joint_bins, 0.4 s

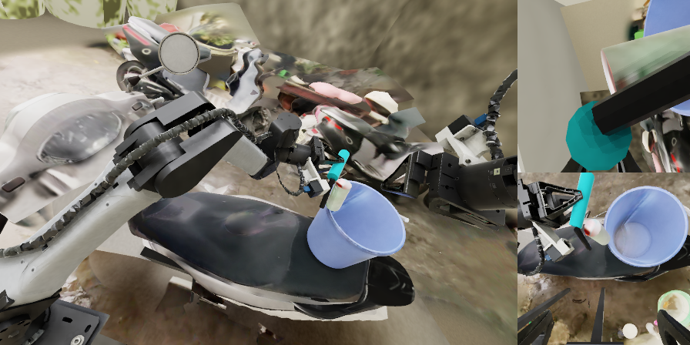R joints -14 78 99 -83 -7 -11, 281 -278 1314, 48 1 -88, -2 -100 -2, 93. L joints -34 142 100 49 46 94, 464 -227 1192, 18 -98 8, 16 -6 -98, 27. Camera 9 5 1504, 70 -8 -70, 20 -93 32

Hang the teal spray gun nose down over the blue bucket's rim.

128 128 128 128 128 128 255 125 147 161 113 134 135 0
